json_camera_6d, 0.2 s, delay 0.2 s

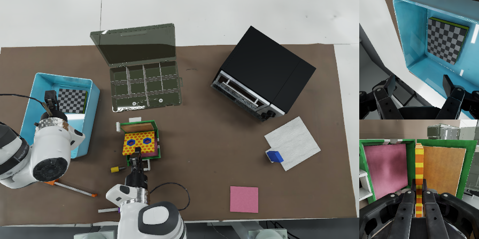R -158 122 752, -11 -68 72, -5 -72 -69, 11. L -455 -62 719, -43 -53 73, -11 83 54, 80. Camera 877, 1 -14 -99
{"right": {"position": [-0.158, 0.122, 0.752], "rotation": [-0.993, 0.109, -0.042, -0.050, -0.723, -0.689], "gripper": 0.011}, "left": {"position": [-0.455, -0.062, 0.719], "rotation": [0.897, -0.153, 0.414, -0.109, 0.833, 0.543], "gripper": 0.080}}

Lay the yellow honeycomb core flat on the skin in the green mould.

{"right": {"position": [-0.157, 0.125, 0.778], "rotation": [-0.993, 0.108, -0.051, -0.043, -0.724, -0.689], "gripper": 0.000}, "left": {"position": [-0.455, -0.062, 0.719], "rotation": [0.897, -0.153, 0.414, -0.109, 0.833, 0.543], "gripper": 0.080}}
